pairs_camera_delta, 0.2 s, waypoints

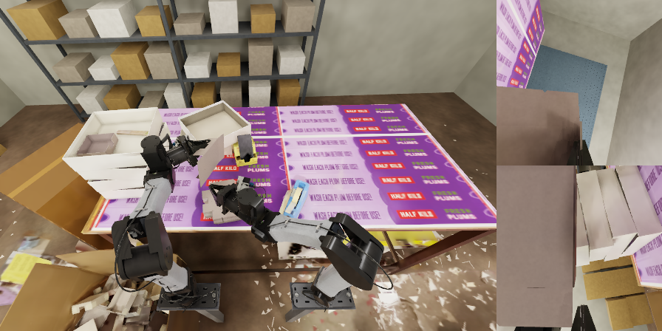R -126 76 727, -77 -44 46, -5 76 65, 0. L -145 -84 742, 83 -45 33, -21 -80 -56, 1. Camera 860, -2 -65 -76

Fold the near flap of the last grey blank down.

R: position x=-33 y=-31 z=-35 rotation rx=-1.6 ry=-0.1 rz=-0.2 | L: position x=+0 y=+0 z=+0 grip=-1
